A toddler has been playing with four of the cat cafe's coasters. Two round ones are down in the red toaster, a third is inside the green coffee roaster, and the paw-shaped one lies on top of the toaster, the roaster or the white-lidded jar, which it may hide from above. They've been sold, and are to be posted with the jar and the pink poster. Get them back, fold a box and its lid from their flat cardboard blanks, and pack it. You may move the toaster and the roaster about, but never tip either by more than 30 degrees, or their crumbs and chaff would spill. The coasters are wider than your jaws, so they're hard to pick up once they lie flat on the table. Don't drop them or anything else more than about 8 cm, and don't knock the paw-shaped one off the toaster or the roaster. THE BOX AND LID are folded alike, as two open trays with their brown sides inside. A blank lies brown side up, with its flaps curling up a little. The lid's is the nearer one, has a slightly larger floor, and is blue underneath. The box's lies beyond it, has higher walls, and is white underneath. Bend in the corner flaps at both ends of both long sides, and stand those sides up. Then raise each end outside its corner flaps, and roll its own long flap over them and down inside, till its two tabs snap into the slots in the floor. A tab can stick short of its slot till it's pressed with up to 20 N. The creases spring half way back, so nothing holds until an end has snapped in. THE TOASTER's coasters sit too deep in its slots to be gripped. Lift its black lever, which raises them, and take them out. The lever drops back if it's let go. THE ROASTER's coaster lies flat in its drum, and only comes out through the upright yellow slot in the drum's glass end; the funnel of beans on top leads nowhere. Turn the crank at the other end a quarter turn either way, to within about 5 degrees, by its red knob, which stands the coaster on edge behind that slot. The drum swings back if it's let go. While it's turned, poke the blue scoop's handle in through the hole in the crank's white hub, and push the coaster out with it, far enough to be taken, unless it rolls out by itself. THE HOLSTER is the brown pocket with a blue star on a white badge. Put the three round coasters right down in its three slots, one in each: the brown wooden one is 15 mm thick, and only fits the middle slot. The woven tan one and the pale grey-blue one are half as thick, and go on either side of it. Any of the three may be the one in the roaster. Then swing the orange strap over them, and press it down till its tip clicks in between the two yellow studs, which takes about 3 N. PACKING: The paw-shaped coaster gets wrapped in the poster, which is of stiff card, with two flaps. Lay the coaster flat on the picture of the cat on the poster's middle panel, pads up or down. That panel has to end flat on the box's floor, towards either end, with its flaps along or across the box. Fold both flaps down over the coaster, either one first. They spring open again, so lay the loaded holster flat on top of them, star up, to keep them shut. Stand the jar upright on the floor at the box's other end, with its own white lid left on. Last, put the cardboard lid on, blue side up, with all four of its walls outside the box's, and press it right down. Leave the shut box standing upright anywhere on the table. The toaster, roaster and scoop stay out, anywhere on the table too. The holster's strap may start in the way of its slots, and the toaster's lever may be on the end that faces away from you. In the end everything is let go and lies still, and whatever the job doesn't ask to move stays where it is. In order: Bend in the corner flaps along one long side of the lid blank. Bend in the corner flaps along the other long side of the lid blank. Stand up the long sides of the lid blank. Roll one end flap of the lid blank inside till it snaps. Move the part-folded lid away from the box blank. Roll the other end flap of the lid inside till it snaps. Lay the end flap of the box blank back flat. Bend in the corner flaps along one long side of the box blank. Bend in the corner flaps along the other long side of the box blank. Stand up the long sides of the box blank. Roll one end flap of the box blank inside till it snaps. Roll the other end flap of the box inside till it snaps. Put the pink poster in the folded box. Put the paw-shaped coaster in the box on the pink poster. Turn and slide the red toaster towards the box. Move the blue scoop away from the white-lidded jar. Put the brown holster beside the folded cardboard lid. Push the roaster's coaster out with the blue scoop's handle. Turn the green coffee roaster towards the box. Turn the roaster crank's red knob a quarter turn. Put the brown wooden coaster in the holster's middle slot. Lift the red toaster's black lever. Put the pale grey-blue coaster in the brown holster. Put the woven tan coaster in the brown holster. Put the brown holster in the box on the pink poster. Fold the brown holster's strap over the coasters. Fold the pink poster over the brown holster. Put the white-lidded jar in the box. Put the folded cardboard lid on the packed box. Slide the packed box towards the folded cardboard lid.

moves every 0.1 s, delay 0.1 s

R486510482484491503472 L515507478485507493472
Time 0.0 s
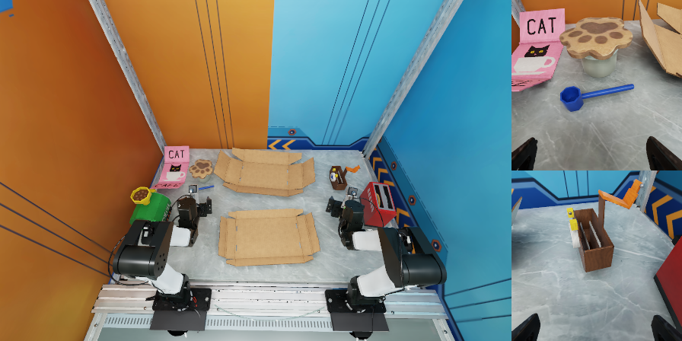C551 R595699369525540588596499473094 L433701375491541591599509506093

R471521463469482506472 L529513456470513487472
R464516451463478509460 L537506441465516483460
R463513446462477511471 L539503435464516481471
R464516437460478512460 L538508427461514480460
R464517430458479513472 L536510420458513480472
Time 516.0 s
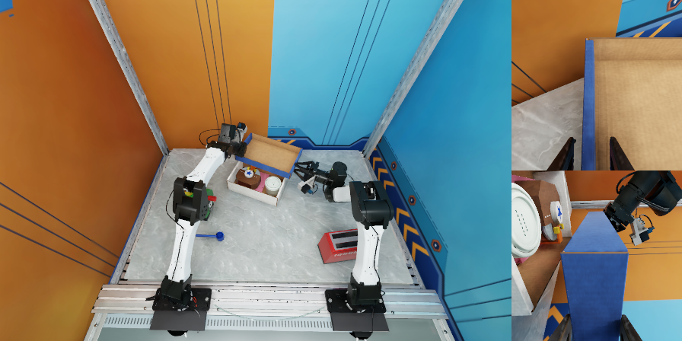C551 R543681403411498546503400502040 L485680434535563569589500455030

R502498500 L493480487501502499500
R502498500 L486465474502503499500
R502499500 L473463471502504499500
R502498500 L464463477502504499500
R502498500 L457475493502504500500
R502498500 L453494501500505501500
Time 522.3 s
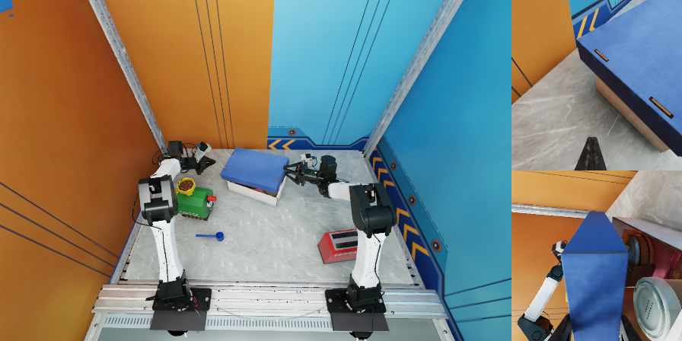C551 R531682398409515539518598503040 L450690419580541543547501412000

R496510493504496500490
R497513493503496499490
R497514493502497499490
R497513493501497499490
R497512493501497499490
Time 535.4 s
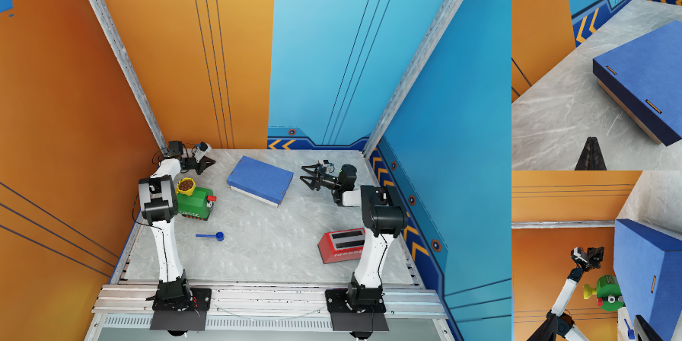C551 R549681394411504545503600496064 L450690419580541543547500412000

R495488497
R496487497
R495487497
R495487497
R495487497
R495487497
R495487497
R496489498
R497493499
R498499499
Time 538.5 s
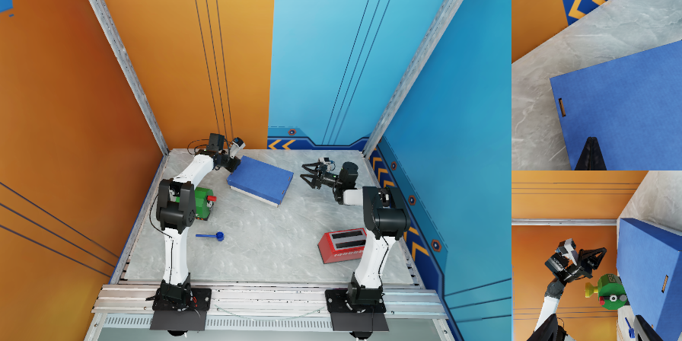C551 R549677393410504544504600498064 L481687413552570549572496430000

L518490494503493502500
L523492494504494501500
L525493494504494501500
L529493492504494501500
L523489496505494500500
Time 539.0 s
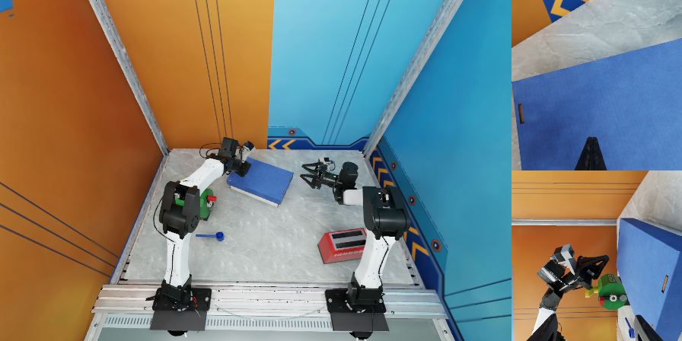C551 R549677393410504544504600498064 L493688406549572549573496432000

L523494496505495500500
L522500497506494500500
L514511501505494500500
L506519505505494500500
L502522509506494500500
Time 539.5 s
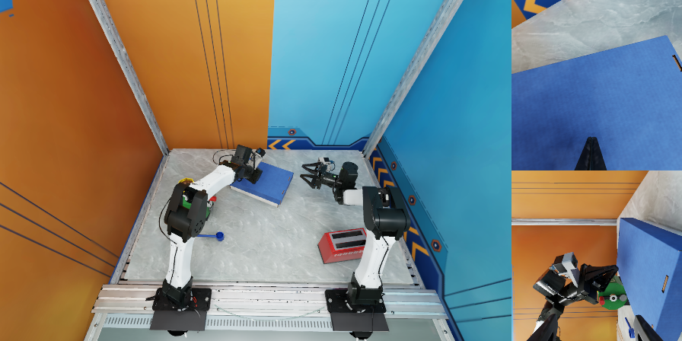C551 R549677393410504544504600498064 L504692400549572549573496432000

L500527511506494500500
L500533512505495500500
L501538512504495501500
L501532511503496501500
L498532505499496503500
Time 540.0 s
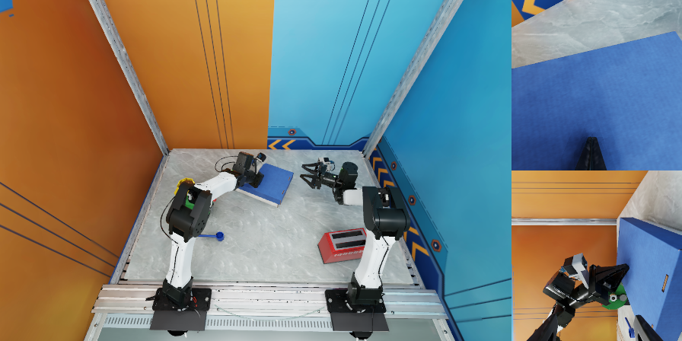C551 R549678393410504544504600498064 L506697402550567554574499433000

L495532501496496504500
L493533499495496505500
L489519499495496505500
L486505500495496505500
L483492501495496505500
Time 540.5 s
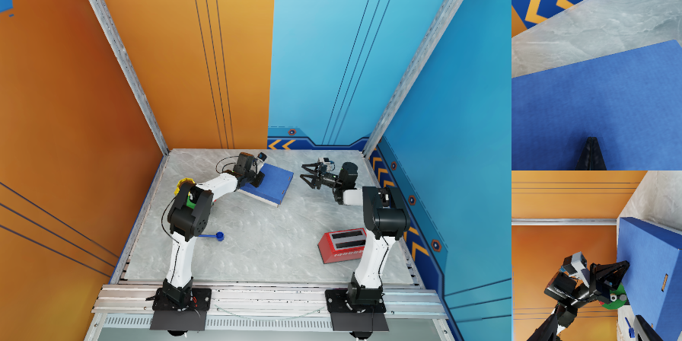C551 R549678393410504544504600498064 L507697403551565556574499433000

L482478501495497505500
L478467504497498504514
L474456508500499502506
L465457513505502499507
L458465514507505497500
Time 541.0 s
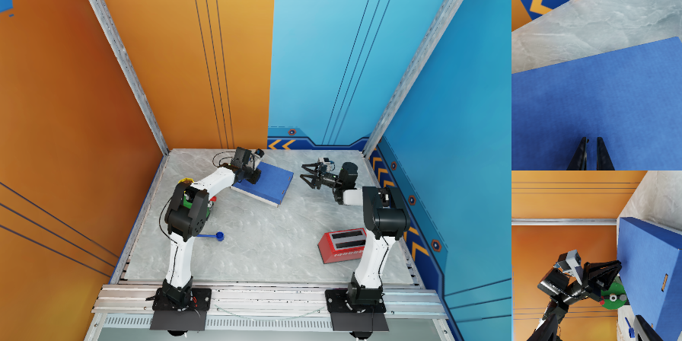C551 R549678393410505544504600498064 L502692403549570552575497434008

L461476513507506497500
L461485511507508496511
L463490509507511496511
L463490509508512495506
L460486512510512494510
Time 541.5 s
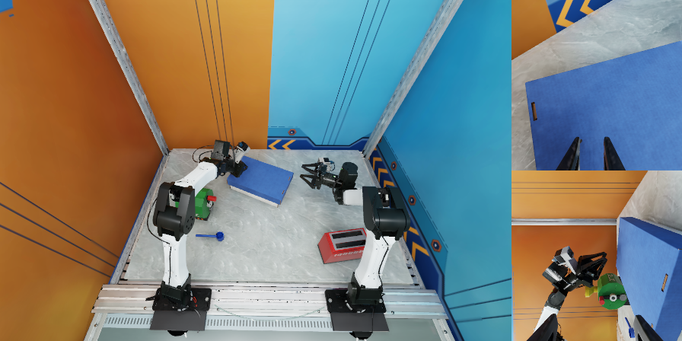C551 R549678393410505544504600498064 L486686408556564552570496429020

L460487513511512494510
L463489512511513494505
L464492513511513494511
L464494515510514494511
L466498515508513495506
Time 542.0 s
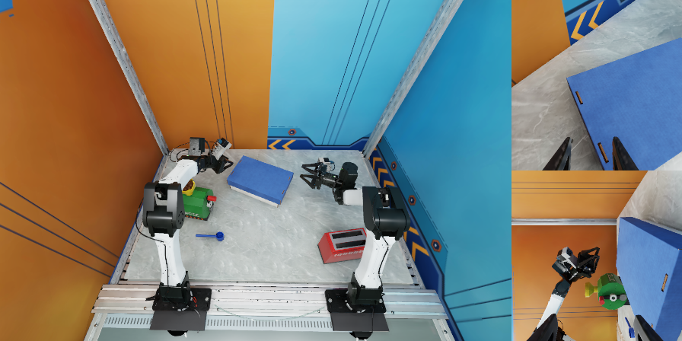C551 R549678393410505544504600498064 L468681413567554551562497421038

L476501510506510496500
L481503505504509497508
L484503503503509497508
L483503506503508497500
L482505506502506497500
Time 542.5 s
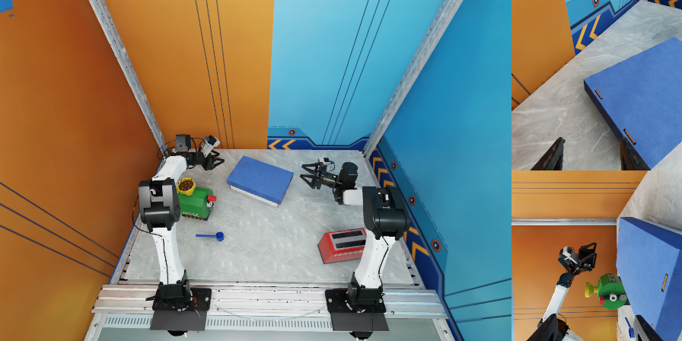C551 R549678393410505544504600498064 L459679417575546547553500415048

L483507504500504498500
L487507503500504498500
L490507503500504498500
L489507503500503498500
L488507504500503498500
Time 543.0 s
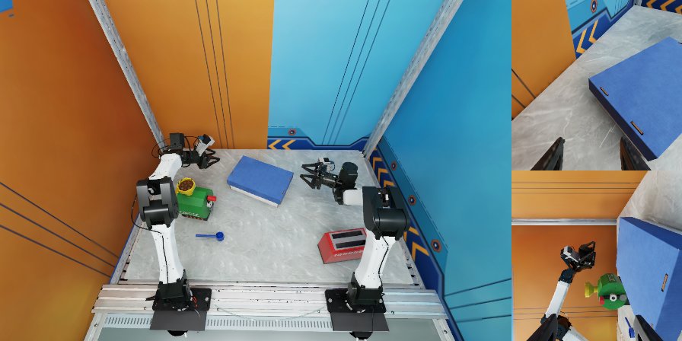C551 R549678393410505544504600498064 L454678418579543545549501413048

L487508504
L490508504
L493508502
L495508502
L495508503
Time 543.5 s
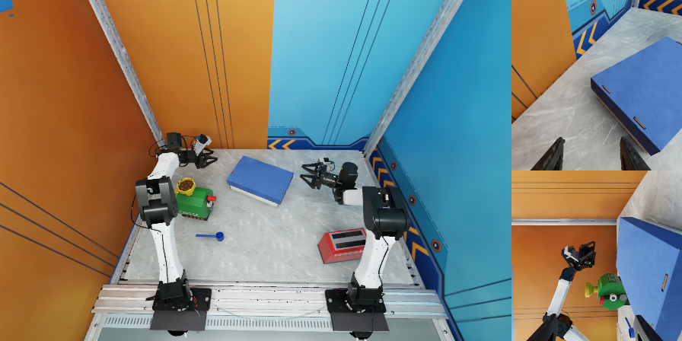C551 R549678393410505544504600498064 L452678418580541544547501412048

L495508503
L495508504
L495508504
L495509504
L495509503
L495509503
L495509503
L495509503
L495509503
L495508503
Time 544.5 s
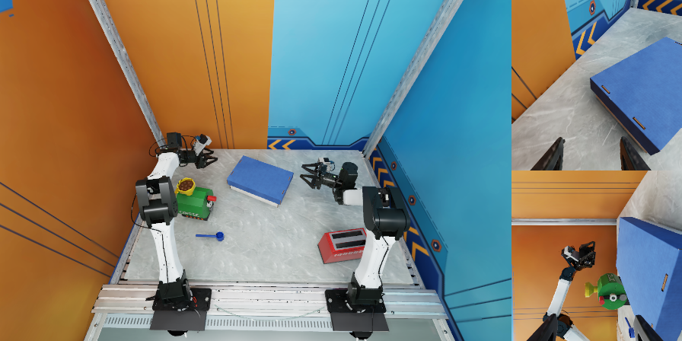C551 R549678393410505544504600498064 L452679418580541543547501412048

L496505502
L498500501
L500498501
L500497501
hold
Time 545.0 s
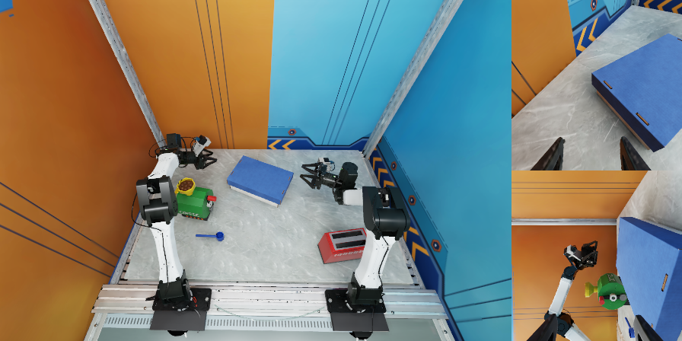C551 R549678393410505544504600498064 L451681419580542543547500412048

hold
hold
hold
hold
hold
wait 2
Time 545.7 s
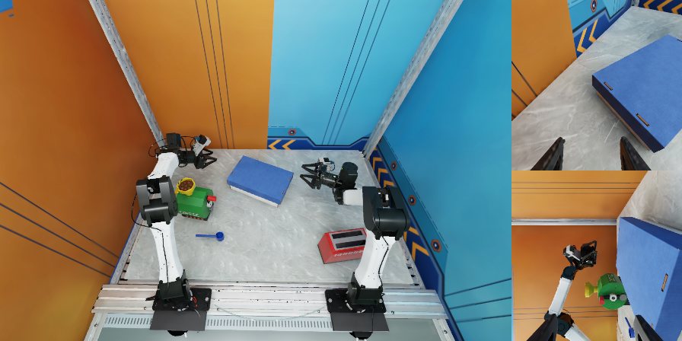C551 R549678393410505544504600498064 L451680419580541543547500412048

hold
hold
hold
hold
hold
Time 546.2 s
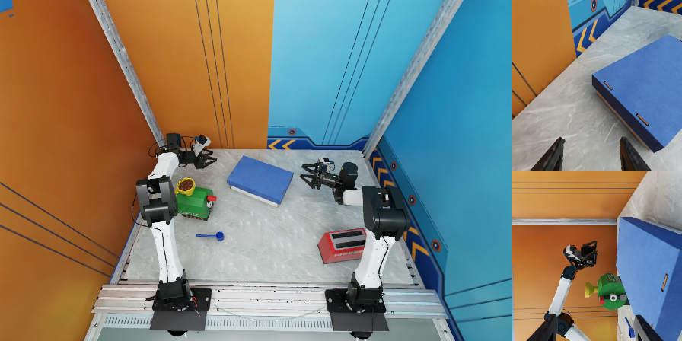C551 R549678393410505544504600498064 L451680419580541543547500412048

hold
hold
hold
hold
hold
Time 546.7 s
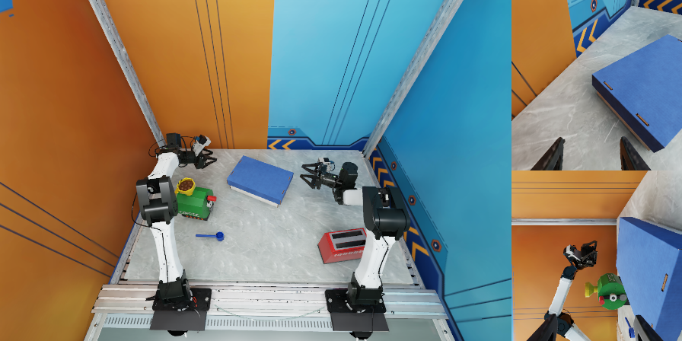C551 R549678393410505544504600498064 L451680419580541543547500412048

done
